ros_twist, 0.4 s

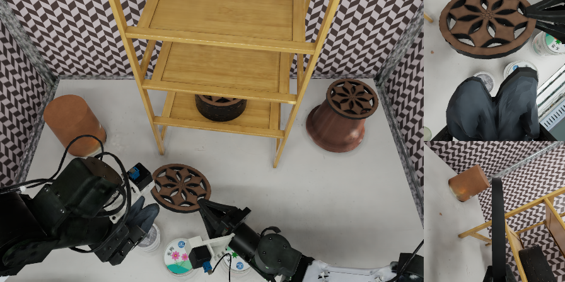R 217 19 193, 67 74 -2, 35 -29 89, 9. L 159 154 268, 29 -28 -92, -68 -74 1, 73. Camera 2 -8 830, 51 1 -86, 1 -100 -1

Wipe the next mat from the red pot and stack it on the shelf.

right_twist: {linear: {x: -0.001, y: 0.000, z: -0.001}, angular: {x: -0.57, y: -0.64, z: 0.00}}
right_gripper: {position: 0.000}
left_twist: {linear: {x: 0.019, y: -0.019, z: 0.005}, angular: {x: -0.01, y: -0.01, z: -0.01}}
left_gripper: {position: 0.032}
